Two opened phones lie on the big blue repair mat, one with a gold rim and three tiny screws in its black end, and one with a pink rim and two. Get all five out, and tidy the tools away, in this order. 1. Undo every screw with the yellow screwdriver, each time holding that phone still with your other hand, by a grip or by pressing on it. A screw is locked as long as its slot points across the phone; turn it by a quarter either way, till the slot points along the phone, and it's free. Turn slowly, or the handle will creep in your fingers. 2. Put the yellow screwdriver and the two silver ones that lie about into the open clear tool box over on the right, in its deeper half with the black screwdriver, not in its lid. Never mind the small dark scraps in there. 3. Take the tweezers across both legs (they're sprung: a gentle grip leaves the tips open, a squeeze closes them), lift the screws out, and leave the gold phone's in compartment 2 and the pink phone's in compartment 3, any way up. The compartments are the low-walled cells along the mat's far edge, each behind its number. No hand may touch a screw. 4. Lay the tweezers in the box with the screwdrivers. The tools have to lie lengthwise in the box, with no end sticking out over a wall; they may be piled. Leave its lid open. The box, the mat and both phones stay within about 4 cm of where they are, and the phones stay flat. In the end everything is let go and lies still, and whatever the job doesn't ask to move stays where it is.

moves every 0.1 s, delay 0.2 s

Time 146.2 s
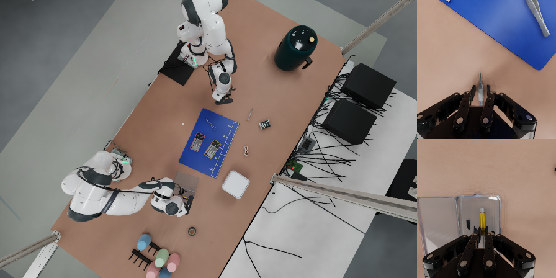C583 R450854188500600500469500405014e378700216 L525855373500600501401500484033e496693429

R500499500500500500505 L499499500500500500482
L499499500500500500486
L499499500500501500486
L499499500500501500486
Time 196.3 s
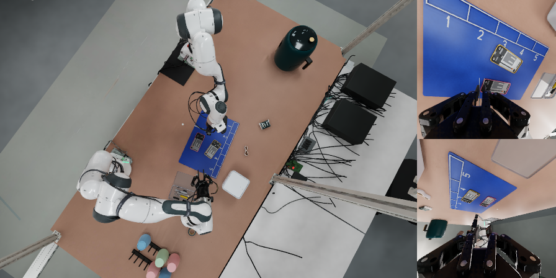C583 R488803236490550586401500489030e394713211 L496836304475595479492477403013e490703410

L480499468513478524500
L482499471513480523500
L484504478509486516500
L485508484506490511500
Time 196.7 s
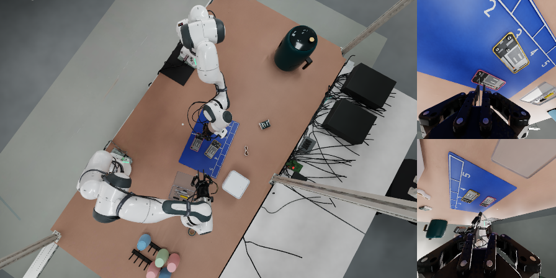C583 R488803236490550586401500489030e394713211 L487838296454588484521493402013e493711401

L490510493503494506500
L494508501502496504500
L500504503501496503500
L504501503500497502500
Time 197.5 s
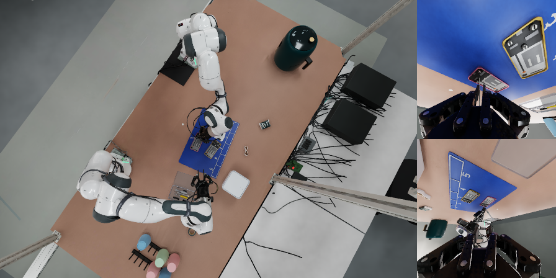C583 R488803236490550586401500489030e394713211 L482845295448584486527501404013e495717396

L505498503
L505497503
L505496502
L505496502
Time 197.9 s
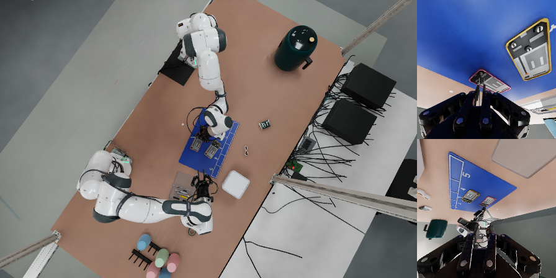C583 R488803236490550586401500489030e394713211 L482847296448584486528502404013e495717396

L505496501
L504496501
L504496501
L504495501
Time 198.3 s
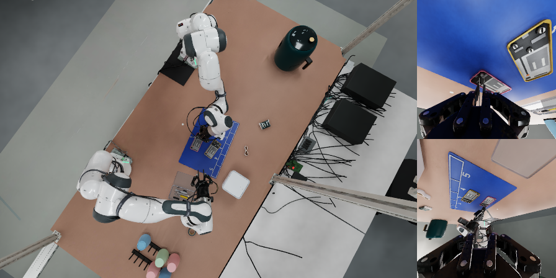C583 R488803236490550586401500489030e394713211 L482848297448584486528502404013e495717396

L505495500
L505494500
L505494500
L505494500
L505494500
L505494500
L504494501
L503494502
L501495502
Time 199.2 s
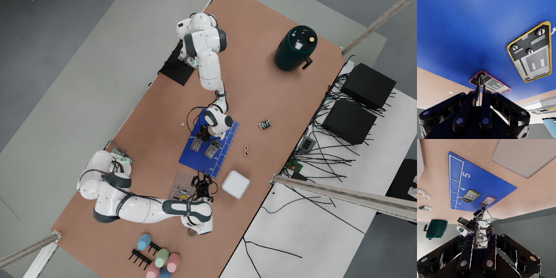C583 R488803236490550586401500489030e394713211 L483848297448584485528501404013e496717396

L499495502
L498496501
L498497501
L499498501
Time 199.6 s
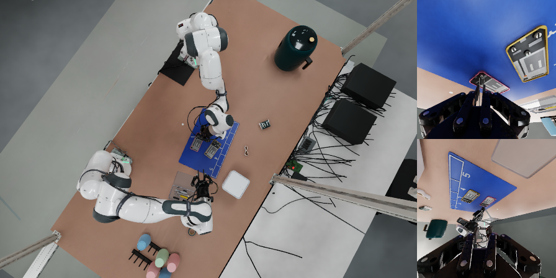C583 R488803236490550586401500489030e394713211 L483847297448584484529500404013e497716397

hold
hold
hold
hold
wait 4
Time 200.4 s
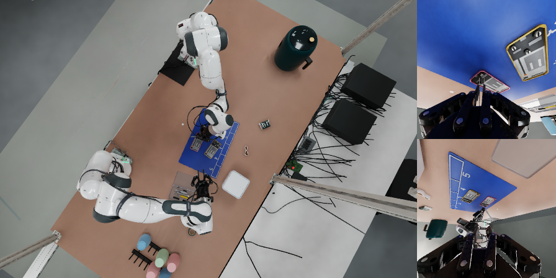C583 R488803236490550586401500489030e394713211 L483846297448584484529500404013e497716397

hold
L502501500
L503502501
L505502501
L507503502
L508503502
L509503502
L507502501
L505502500
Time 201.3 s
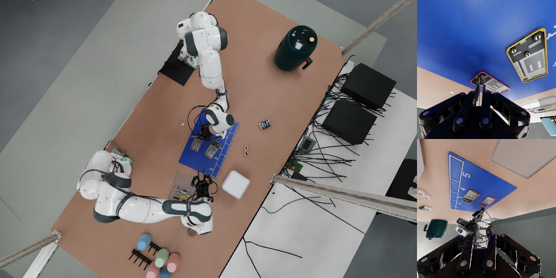C583 R488803236490550586401500489030e394713211 L484847298448584484529500404013e497715398

L503501500
L502501500
L502501500
L502501500
L502501500
L502501500
L502501500
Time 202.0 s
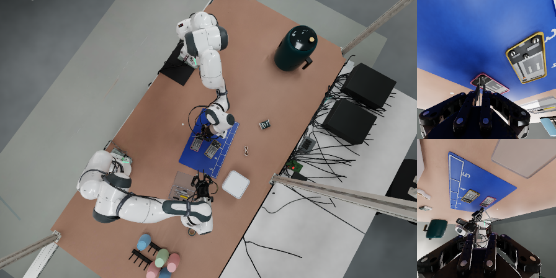C583 R488803236490550586401500489030e394713211 L485847298448584484530500404013e497715398

hold
hold
hold
L498501500
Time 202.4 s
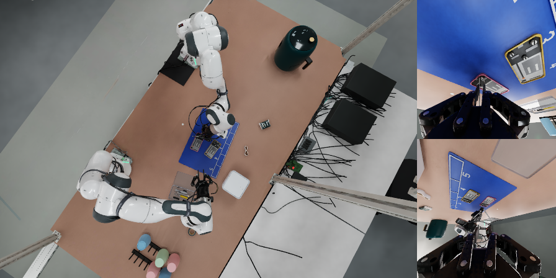C583 R488803236490550586401500489030e394713211 L486847298448584484529500404013e497715398

L498501500
hold
hold
hold
hold
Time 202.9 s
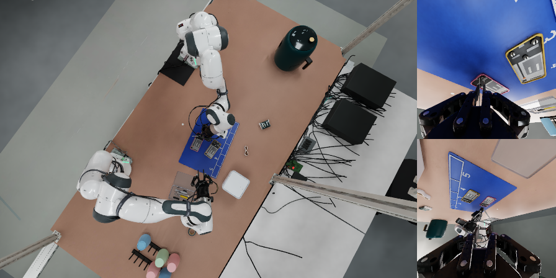C583 R488803236490550586401500489030e394713211 L486847298448584484529500404013e497716398

L500501498
L500501498500500500493
L500501498500500500493
L500501498500500500493
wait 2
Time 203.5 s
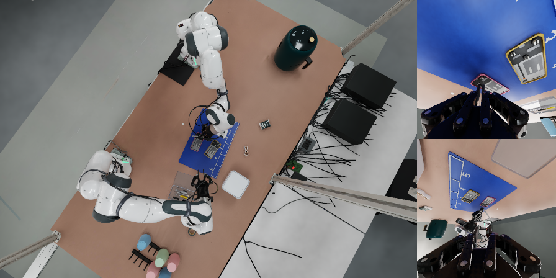C583 R488803236490550586401500489030e394713211 L486847298448584484529500404008e498716398

hold
hold
hold
hold
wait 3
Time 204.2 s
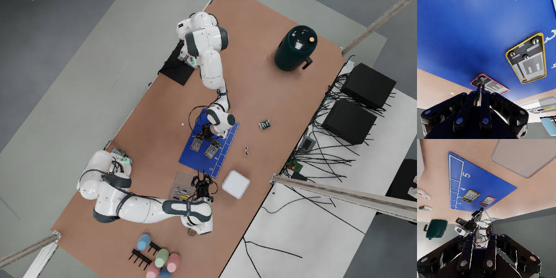C583 R488803236490550586401500489030e394713211 L486847298448584484529500404008e498716397

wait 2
L500500501
L500499502
L500497503
L500496503501500500500
L500493503
L500491503
L500487503
L501483502
L501478501
L501473501
L501475503
L502480505
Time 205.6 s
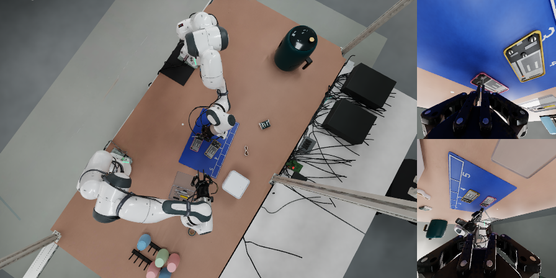C583 R488803236490550586401500489030e394713211 L485845297447583484529500404008e498716398

L502485507
L502489508
L501490509
L501490509
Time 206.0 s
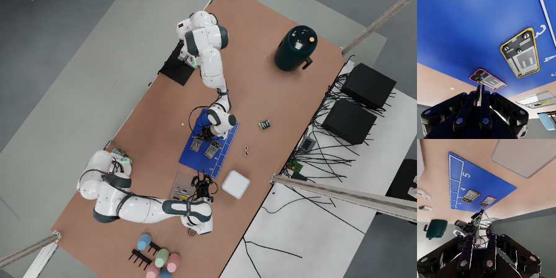C583 R488803236490550586401500489030e394713211 L486842296446583484529500404008e497715398

L501491508
L501492508
L501494508
L501494508
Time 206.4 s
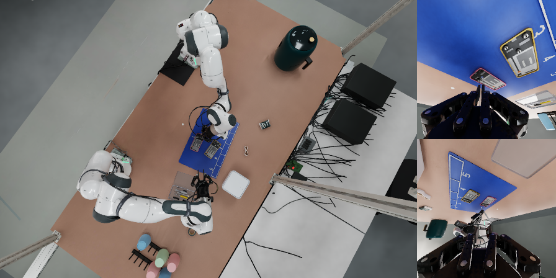C583 R488803236490550586401500489030e394713211 L486841296446583484529500404008e497714399

L501494508
L501494508
L501494508
L500494508
L500495507
L500497505
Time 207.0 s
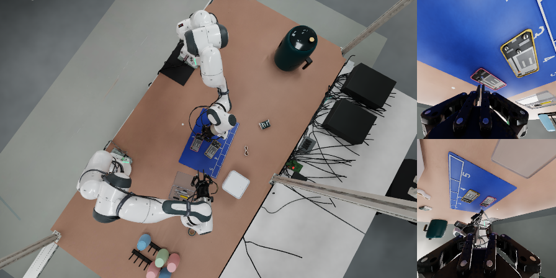C583 R488803236490550586401500489030e394713211 L486841296447583485529501404008e497714399

L500499504
L500501502
L500501502
hold
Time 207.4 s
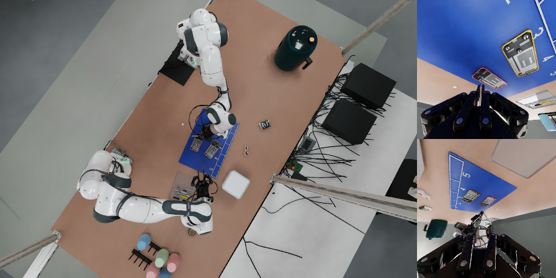C583 R488803236490550586401500489030e394713211 L486839297447584485529501404008e497713400

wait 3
L506499497500496499500
L512496494500493498500
L526493486501486497500
L537492479501480495500
L548494470500473495500
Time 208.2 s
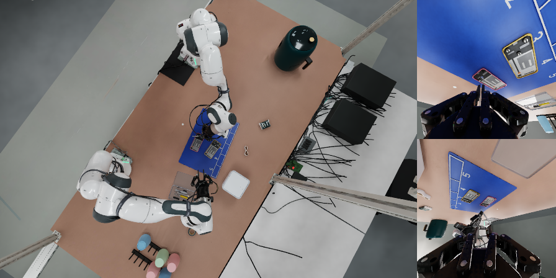C583 R488803236490550586401500489030e394713211 L488839297448584484533502406008e497712401

L555496464500469495500
L559500460499467497500
L560502457498465499500
L561507454496465500500
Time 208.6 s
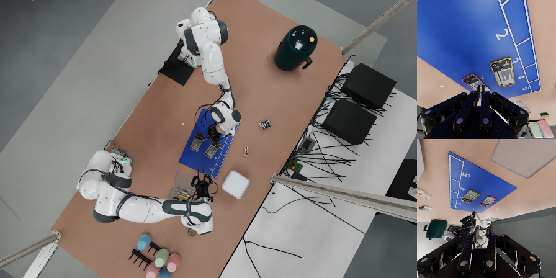C583 R488803236490550586401500489030e394713211 L502836292459587474556502417008e497712401

L561511452495464501500
L555518454494468502500
L548522457494471503500
L533528467495477503500
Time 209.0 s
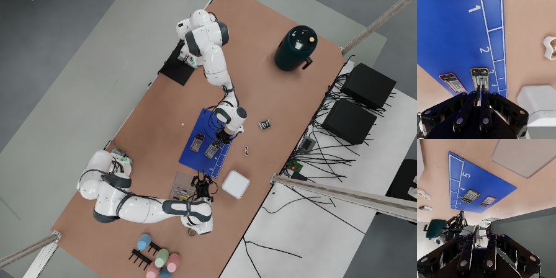C583 R488803236490550586401500489030e394713211 L521835282472587460581500442008e498714399

L520531475495481502500
L511528482496487502500
L506522485496492501500
L504516487497495501500
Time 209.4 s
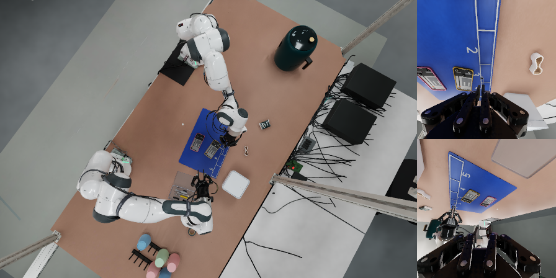C583 R488803236490550586401500489030e394713211 L530841276480585452592500461008e500720395

L505513487497497500500
L506511488497497500500
L506512488497497500500
L505512488497497500500
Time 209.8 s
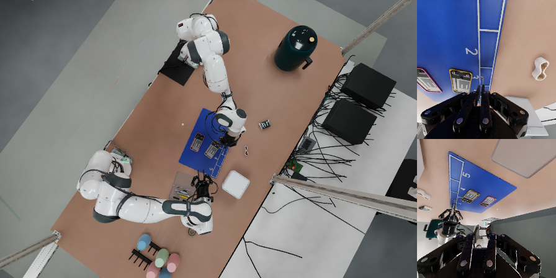C583 R488803236490550586401500489030e394713211 L529844276481585452593501464008e500722393

L505513488497497500500
L505512488497498500500
L505510488497498501500
L505509489497498501500
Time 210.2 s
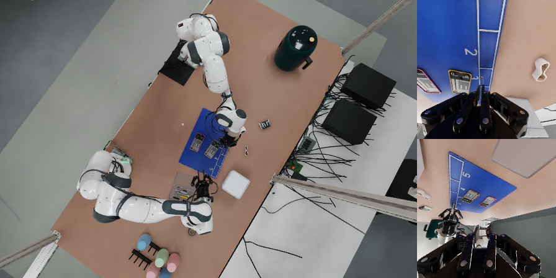C583 R488803236490550586401500489030e394713211 L530845276481585452593501464008e500722393

L505508489497498501500
L505508489497498501500
L505508489497498501500
L505508490497498501500
L505509490497498501500
L505509490497498501500
L505509490497498500500
L505508490497498500500
L505508490497498500500
L505508490497498500500
L505508490497498500500
L505508490497498500500
L504508491497499500500
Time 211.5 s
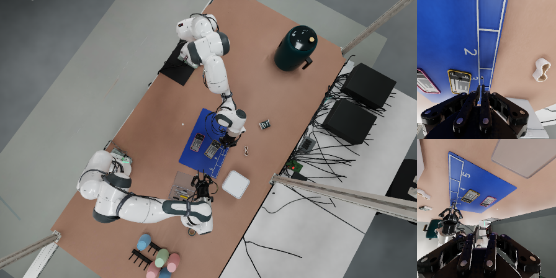C583 R488803236490550586401500489030e394713211 L530845275481585451594501465008e500723392

L504507493
L503504496
L503500497
L502499498
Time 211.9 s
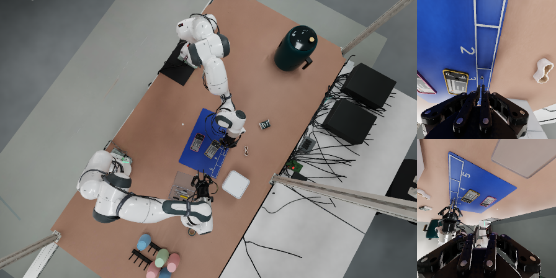C583 R488803236490550586401500489030e394713211 L530848273482584449594500467008e501725391

hold
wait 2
L500499500499500500505
L500499500500500500505
L500500500500500500505
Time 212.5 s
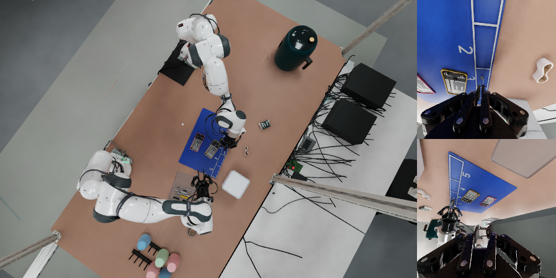C583 R488803236490550586401500489030e394713211 L531848273482584449594500466008e501726391

hold
hold
hold
hold
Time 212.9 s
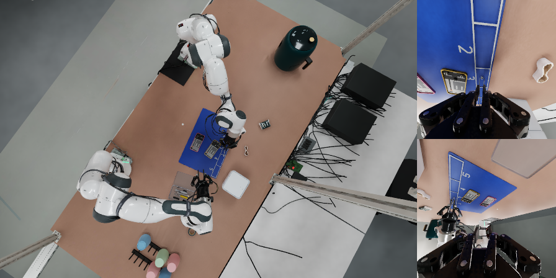C583 R488803236490550586401500489030e394713211 L531848273482584449594500467013e501726391

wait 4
L500498500
L500496500
L500492500
L500488501
L500482502
L499477503
L492479507502504500500
L484483511503507500500
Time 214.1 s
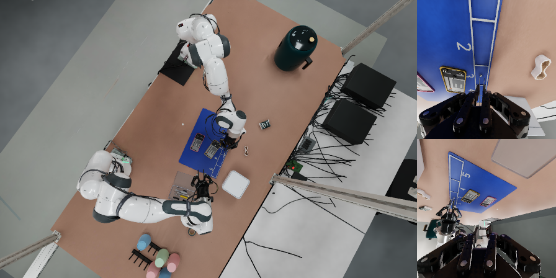C583 R488803236490550586401500489030e394713211 L531846271482583448594499467013e501725391

L470488516505514499500
L458492521507520498500
L446493526507527498500
L439492530507531498500
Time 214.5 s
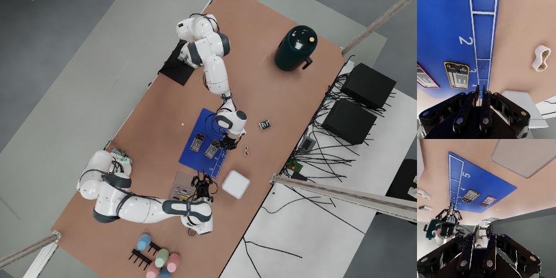C583 R488803236490550586401500489030e394713211 L527842271479583449591499460013e500723392

L436491532506534498500
L435490533505535499500
L435490533503535500500
L436490534502535501500
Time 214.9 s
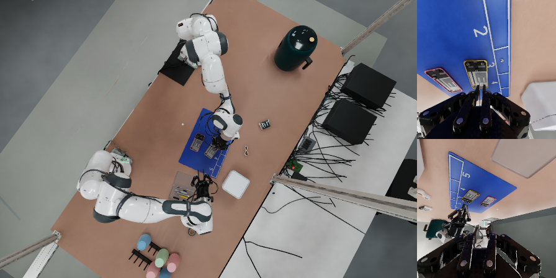C583 R488803236490550586401500489030e394713211 L510841274466586461575500434013e497721393

L437491534501535502500
L437492534500535503500
L443493533499530503500
L449495531499526503500
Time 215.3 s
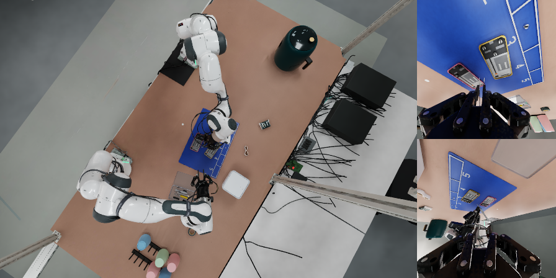C583 R488803236490550586401500489030e394713211 L489839280452584475547500412013e495720394

L463501531500517501500
L473508534502510500500
L486512534503506499500
L494513532503503498500
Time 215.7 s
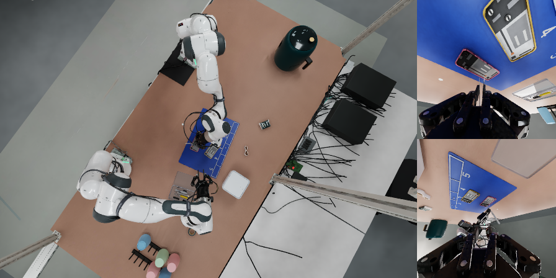C583 R488803236490550586401500489030e394713211 L474839284444581484526498403013e494719394

L499509527502502498500
L501506523
L500502519
L500501517
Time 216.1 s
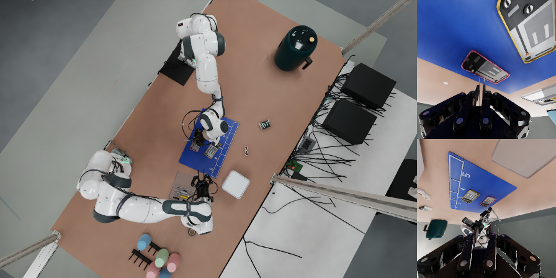C583 R488803236490550586401500489030e394713211 L472844290444582487522500402013e494719394

L500500516
L500500516
L500499516
L499498515
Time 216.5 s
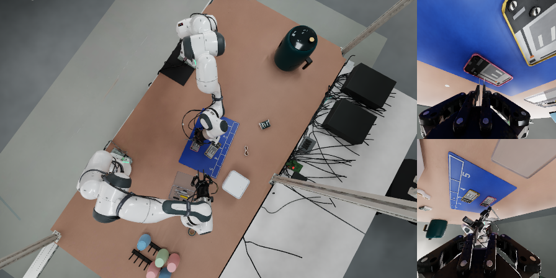C583 R488803236490550586401500489030e394713211 L472846292444582488521500402013e494719394

L499497514
L499497514
L499497514
L499497514
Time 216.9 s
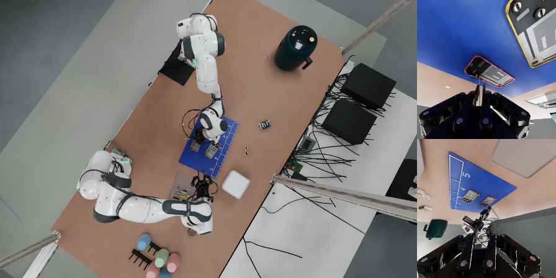C583 R488803236490550586401500489030e394713211 L472847293444582488521500402013e494719394

L499496513
L499495513
L499495512
L499494512
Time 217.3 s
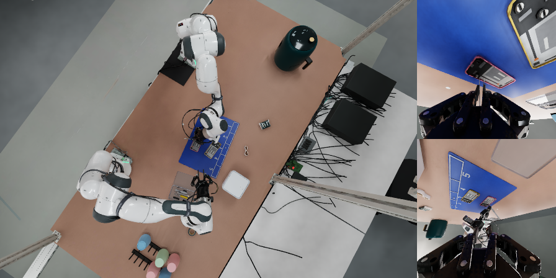C583 R488803236490550586401500489030e394713211 L472848293444582488521500402013e494719394

L499494512
L499494512
L499494512
L499494512
L499495511
L500496508
L500498505
L500499502
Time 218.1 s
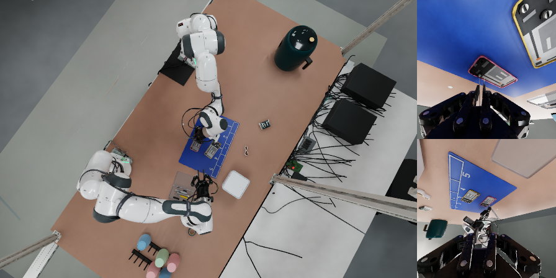C583 R488803236490550586401500489030e394713211 L472847295444582488522500402013e494718395

hold
hold
hold
L502502500
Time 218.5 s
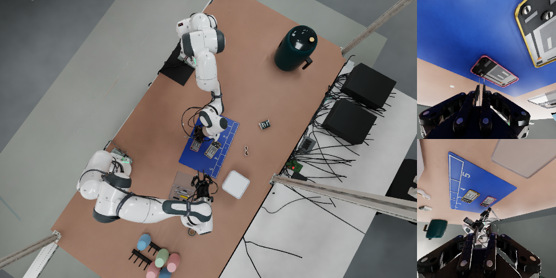C583 R488803236490550586401500489030e394713211 L472846296444582488522500402013e493717396

L504502500
L505503501
L506503501
L506503501
L506503501
L504503500
L502502500
